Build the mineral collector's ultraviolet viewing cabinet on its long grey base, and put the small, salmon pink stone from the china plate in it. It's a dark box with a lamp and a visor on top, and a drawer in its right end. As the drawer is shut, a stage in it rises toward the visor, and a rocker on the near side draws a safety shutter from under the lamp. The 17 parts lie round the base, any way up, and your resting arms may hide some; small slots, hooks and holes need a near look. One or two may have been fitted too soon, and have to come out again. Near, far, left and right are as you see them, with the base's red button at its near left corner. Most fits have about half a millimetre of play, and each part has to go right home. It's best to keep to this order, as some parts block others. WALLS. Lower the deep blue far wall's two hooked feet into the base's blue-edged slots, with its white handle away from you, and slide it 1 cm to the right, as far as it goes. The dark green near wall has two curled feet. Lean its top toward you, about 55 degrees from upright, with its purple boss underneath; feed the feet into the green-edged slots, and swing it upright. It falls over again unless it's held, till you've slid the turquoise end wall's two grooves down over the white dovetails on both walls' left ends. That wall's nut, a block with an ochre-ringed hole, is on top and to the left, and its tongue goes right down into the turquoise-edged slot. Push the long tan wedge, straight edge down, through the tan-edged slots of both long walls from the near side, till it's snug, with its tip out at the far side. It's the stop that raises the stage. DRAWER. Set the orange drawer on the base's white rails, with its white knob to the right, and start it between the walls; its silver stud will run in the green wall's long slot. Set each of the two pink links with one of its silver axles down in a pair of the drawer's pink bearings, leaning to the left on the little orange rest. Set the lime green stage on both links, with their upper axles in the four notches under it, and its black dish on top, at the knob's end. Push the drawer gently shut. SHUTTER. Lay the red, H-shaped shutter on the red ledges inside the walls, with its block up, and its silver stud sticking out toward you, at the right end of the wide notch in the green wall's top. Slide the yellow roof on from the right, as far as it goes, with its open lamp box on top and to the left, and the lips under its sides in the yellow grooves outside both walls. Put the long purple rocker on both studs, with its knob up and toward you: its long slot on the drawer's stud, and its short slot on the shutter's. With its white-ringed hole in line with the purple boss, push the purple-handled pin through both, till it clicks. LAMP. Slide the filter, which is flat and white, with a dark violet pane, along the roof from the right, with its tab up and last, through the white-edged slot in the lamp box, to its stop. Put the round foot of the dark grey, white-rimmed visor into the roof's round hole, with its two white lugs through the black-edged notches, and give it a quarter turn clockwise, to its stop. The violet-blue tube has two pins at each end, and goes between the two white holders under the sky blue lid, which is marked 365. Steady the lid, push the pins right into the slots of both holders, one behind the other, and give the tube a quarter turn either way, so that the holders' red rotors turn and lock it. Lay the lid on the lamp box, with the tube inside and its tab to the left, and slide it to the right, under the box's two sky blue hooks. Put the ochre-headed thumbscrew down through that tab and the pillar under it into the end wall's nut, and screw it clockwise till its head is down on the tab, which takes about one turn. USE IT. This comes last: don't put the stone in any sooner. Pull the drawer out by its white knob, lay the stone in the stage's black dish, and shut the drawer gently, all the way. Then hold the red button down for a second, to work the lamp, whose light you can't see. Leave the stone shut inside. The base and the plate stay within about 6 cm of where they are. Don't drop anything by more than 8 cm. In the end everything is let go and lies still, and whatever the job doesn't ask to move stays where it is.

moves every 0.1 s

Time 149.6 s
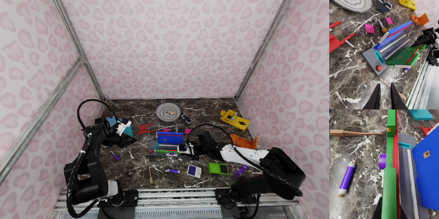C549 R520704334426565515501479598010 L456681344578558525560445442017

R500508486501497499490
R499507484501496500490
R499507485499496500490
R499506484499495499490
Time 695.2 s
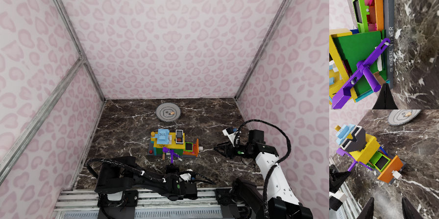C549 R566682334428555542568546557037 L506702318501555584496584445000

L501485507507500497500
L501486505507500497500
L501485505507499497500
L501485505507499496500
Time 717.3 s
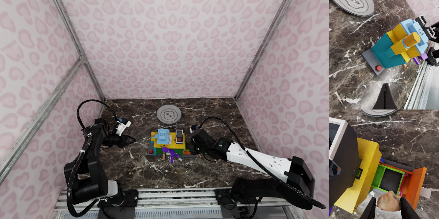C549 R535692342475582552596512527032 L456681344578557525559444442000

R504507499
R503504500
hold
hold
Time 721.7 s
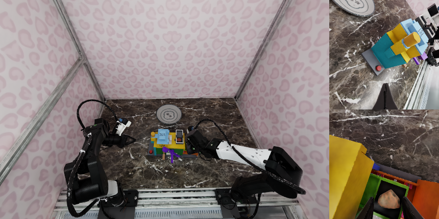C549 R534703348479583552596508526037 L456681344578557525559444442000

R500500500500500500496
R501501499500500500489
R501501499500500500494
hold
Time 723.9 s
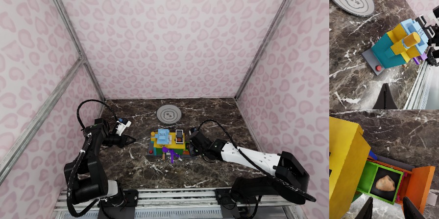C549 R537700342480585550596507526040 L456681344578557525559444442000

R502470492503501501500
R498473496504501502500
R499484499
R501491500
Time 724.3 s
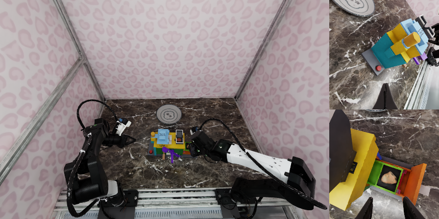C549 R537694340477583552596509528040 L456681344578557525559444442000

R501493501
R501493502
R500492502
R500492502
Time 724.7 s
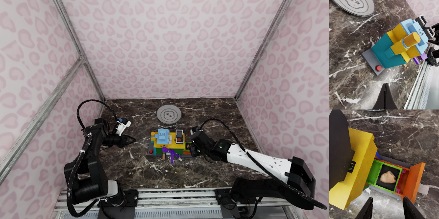C549 R537693340478583552596508527040 L456681344578557525559444442000

R500493502
R500497501
hold
hold
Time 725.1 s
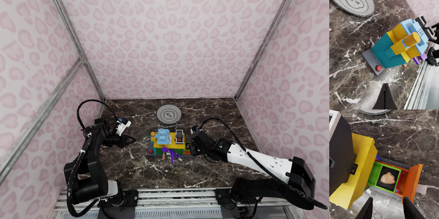C549 R537692341479582553596508526040 L456681344578557525559444442000

hold
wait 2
R511503489495496496500
R522506477490493492500
R530503452475484493500
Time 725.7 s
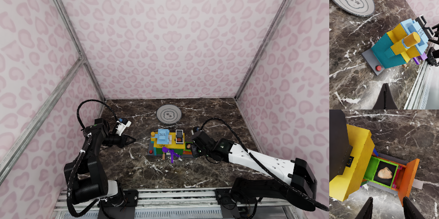C549 R540692338481585548596506528040 L456681344578557525559444442000

R533500433462476496500
R522476448455478508500
R509454465453482520500
R499450518469490532500
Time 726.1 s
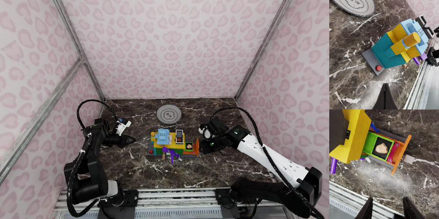C549 R548681333469594517592524532040 L456681344578557525559444442000

R494459555485495540500
R500505551489497540500
R502538536489497539500
R507558514489499538460
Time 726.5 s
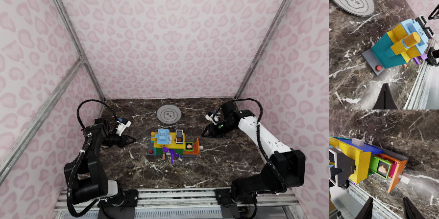C549 R554684350442581507581556518030 L456681344578557525559444442000

R512563504490502537460
R514552496492507533481
R515542491494510529500
R508528488495508522500
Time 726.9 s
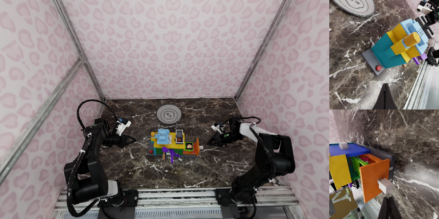C549 R563703349424565505565576499000 L456681344578557525559444442000

R504519487495506517500
R498507491498503513500
R495501492499501510500
R489502498500502509500
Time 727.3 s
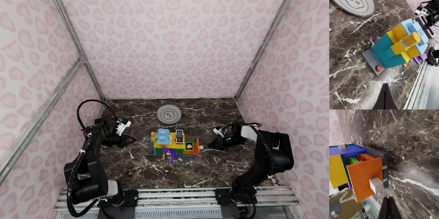C549 R564707348421561507561579496000 L456681344578557525559444442000

R484505504501503508500
R481507498499502508500
R479506491497499508500
R485503489496499508500
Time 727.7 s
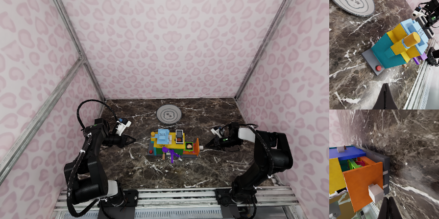C549 R561709348421560508560580497000 L456681344578557525559444442000

R490500490496500508500
R490500494497502508500
R488500496497503508500
R483499496497502507500
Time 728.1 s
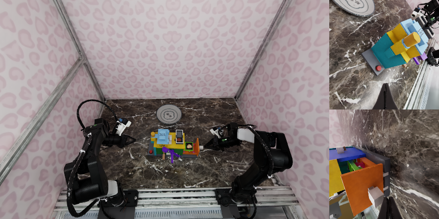C549 R559710349421560508560580496000 L456681344578557525559444442000

R481497497497501507500
R479496496498501507500
R479495496498501507500
R478495494498501507500
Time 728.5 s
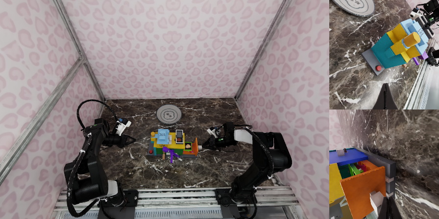C549 R555711349420560508560580495000 L456681344578557525559444442000

R477495495498501507500
R478496494498500507500
R478496495499500506500
R479496495499500506500
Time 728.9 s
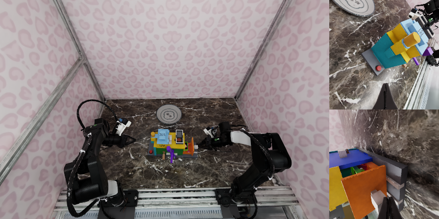C549 R549710350420559508558581494000 L456681344578557525559444442000

R479496495499500505500
R480496495499500505500
R480497496499500504500
R480498495499500504500
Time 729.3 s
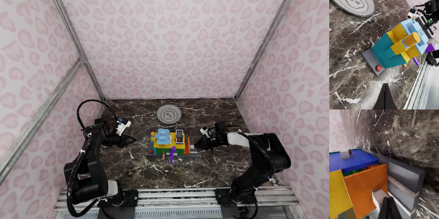C549 R542710350419558508557582493000 L456681344578557525559444442000

R481498495499500504500
R482498495500499504500
R483499494500499504500
R484499492500497504500
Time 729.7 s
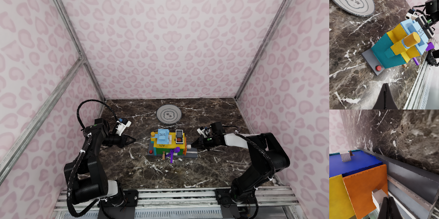C549 R537710350419558508557582493000 L456681344578557525559444442000

R486499489499496504500
R491500490499497504500
R495500491499497504500
R496500491499497504500
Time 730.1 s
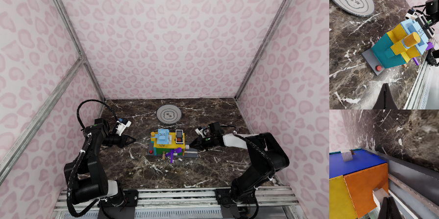C549 R535709349418557508557582493000 L456681344578557525559444442000

R497501491499497503500
R497501491499497503500
R497501491499497503500
R497501491499497503500
R497500493499498503500
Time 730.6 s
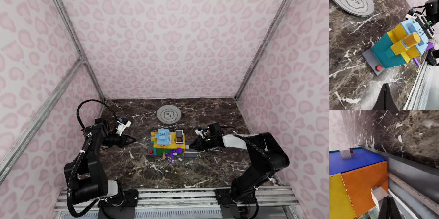C549 R535710348418557507556582493000 L456681344578557525559444442000

R498499496500498503500
R498498498
R499499499
hold
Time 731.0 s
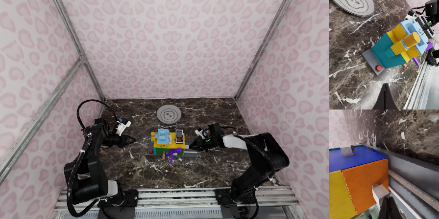C549 R535709347417555506555584494000 L456681344578557525559444442000

hold
hold
hold
hold
R509502489497497499500 L501510502490497503500
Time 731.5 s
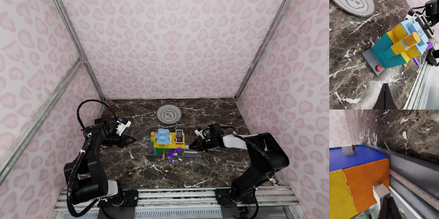C549 R534709347416554505554584495000 L456681344578557525559443443000

R517504477495494498500 L502520504480493505500
R529496478503491496500 L512536506470496507500
R538486485512491495500 L522548508463499509500
R546466486528490494500 L528552507465503511500
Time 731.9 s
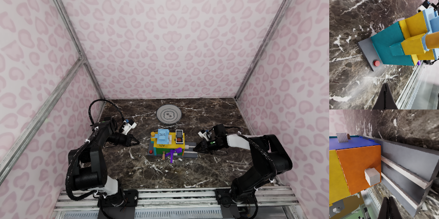C549 R543708343417556502556583503000 L462692344575565506562432461000

R549449484540489494500 L530551504468504512500
R549443479545490491500 L525541501476504511500
R546448473545492488500 L521534500481504510500
R537462471536495487500 L514523500488503508500
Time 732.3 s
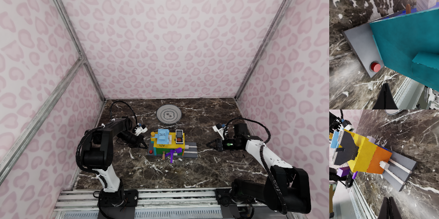C549 R557691342420555525560569540000 L470704343570570484565429474000

R529471472529498487500 L510517500492503506500
R518483477518500490500 L505510500496502504500
R512491483511501493500 L502506501498501503500
R506499488503501497500 L500504502
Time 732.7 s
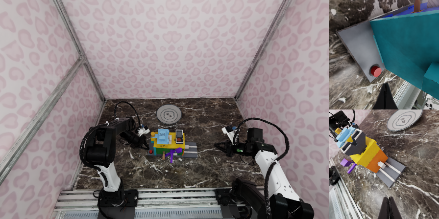C549 R565681337427553543567545558000 L473707343567571479567429476000

R503502491 L500504502
R501503492497501500500 L500504501
R500502493497501500500 L500504501
R501502494497501500500 L500503501
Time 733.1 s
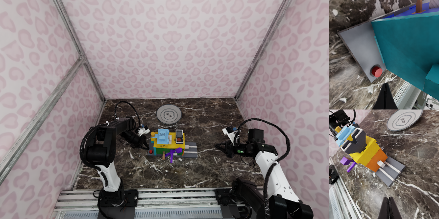C549 R566682336427554543567544559000 L473707343567571478568430477000

R501502494497502500500 L500503501
R501502495497501500500
R500501496
R501501498
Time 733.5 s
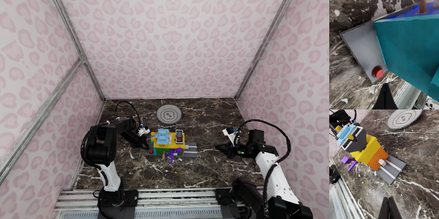C549 R566682334427554542568546558000 L473708344566572478568431477000

hold
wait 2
R501500502
R501500502
R501500502
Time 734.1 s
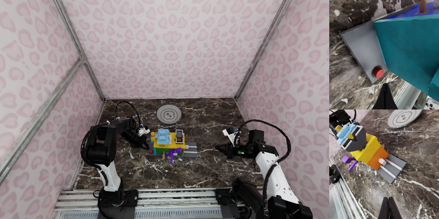C549 R566682334427554542567547557000 L473708344566572478568431477000

R501499502
hold
R501499502
R501499502
R501499502 L503504502501499500500
R500499502 L506508505502499499500
R500498501 L509512503
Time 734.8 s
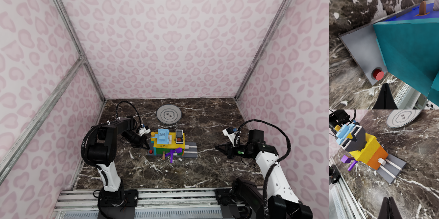C549 R566682334427555542568547557000 L473708344566572478568431476000

R500499501 L510515499
L508513496500500499500
L505512496
L503511497
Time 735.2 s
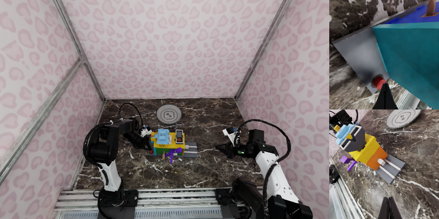C549 R566682335428555542568546557000 L476712344565573478568431475000

L501512496499499500500
L500512494
L500510495499500501500
L498510495
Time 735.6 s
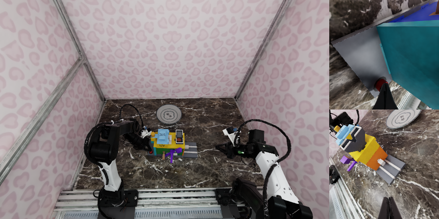C549 R566682335428555542568546557000 L476714344565573478569431476000

L497510495499500502500
L497511495
L496511495499500503500
L496510495499500503500
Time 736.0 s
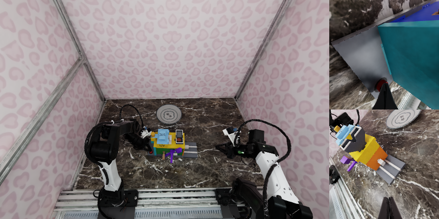C549 R566682335428555542568546557000 L476715344565573478569431476000

L496510494499500503500
L496510495499501503500
L496510495499501503500
L496509495499501503500
L496508495
L496508495
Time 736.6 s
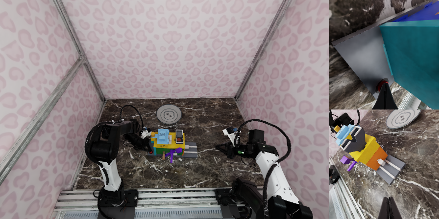C549 R566682335428555542568546557000 L476715344565573478569432476000

L497507495
L497506495
L497505495
L498505495
L498505495
L497505495
L497505495
L498505495
L498505495
L497505495
L497505495
L497505495
L497505495
L498505495
L497505495
L497505495
L498505495
L499498491497500500500
L501492487494500498500
L497485484493502499500
L492478480492503499500
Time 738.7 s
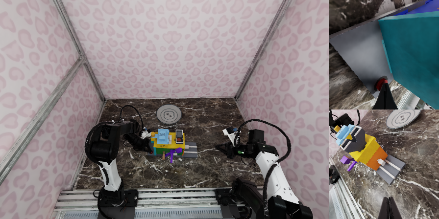C549 R566682335428555542568546557000 L475715341564572475569431478000

L487472493497502499500
L484467508502499498500
L486469517506498498500
L492471517507498497500
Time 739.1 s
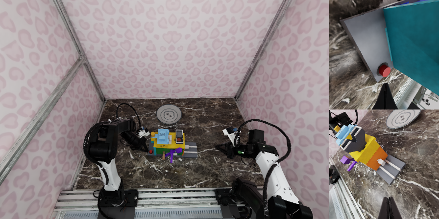C549 R566682335428555542568546557000 L471712341563572472570431480000

L497475512506499497500
L499477509505499496500
L500479508505498496500
L500480508505498496500
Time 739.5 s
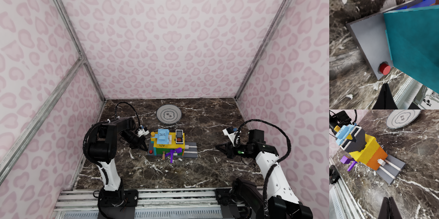C549 R566682335428555542568546557000 L470710342563573473570432479000

L501480507505499496500
L502480507505499496500
L502481507505499496500
L502483507505499496500
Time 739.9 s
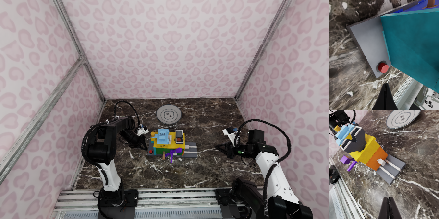C549 R566682335428555542568546557000 L470708344563573476570432477000

L502488504503499496500
L503494501500499497500
L503498500
L502499500
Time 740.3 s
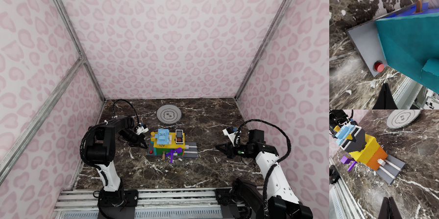C549 R566682335428555542568546557000 L470705344565572477568431477000

hold
hold
hold
hold
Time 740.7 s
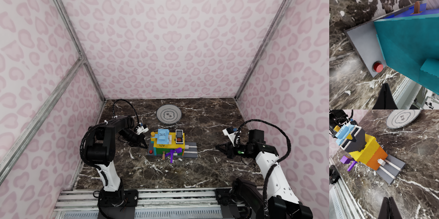C549 R566682335428555542568546557000 L470705344566572477568430477000

hold
hold
hold
hold
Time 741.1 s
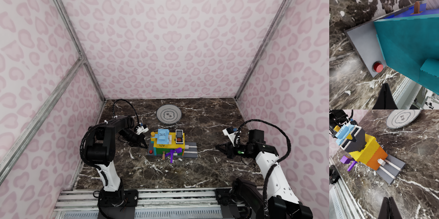C549 R566682335428555542568546557000 L470705344566572477568430477000

hold
hold
hold
hold
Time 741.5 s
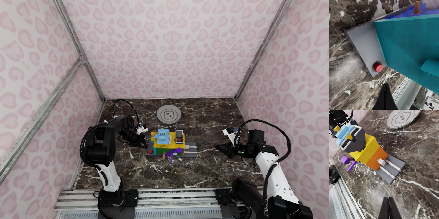C549 R566682335428555542568546557000 L470705344566572477568430477000

hold
hold
hold
hold
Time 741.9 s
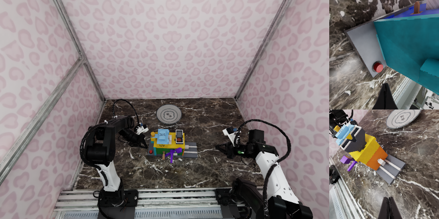C549 R566682335428555542568546557000 L470705344566572477568430477000

done
